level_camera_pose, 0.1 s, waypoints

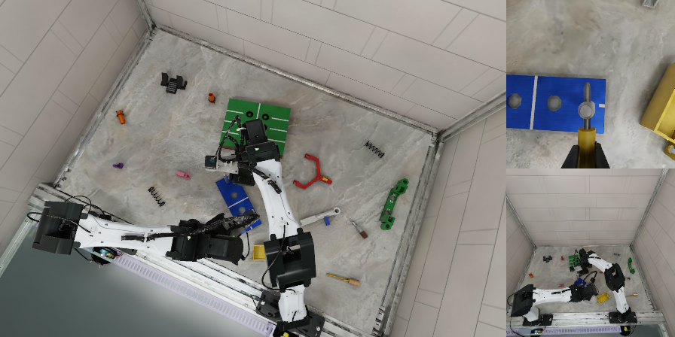R -62 896 226, -49 87 2, -4 0 -100, 32. L -43 907 65, 47 82 32, 51 4 -86, 11. Camera 1012, 0 97 26, 100 0 0
R484724307451587502496500400032 L489727266547582532551504414011

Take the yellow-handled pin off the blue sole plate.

R481730307452588502496500400031 L489727266547582532551504414000
